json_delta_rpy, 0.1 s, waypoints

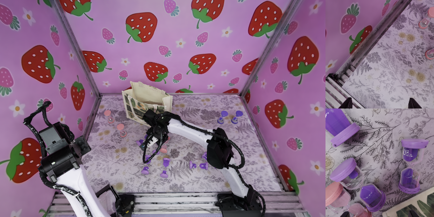R 298 108 103, 14 23 -96, 68 69 26, 61. L 157 421 300, 51 37 -78, 60 -80 1, 61. Camera -117 67 880, 64 -1 -77, -1 -100 0

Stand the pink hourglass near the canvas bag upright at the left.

{"right": {"position": {"x": -6.0, "y": -38.0, "z": 25.7}, "rotation": {"roll": -11.1, "pitch": -3.8, "yaw": 14.5}, "grip": 0.66}, "left": {"position": {"x": 1.2, "y": 1.8, "z": 2.1}, "rotation": {"roll": 0.8, "pitch": -0.1, "yaw": -0.4}, "grip": 0.66}}
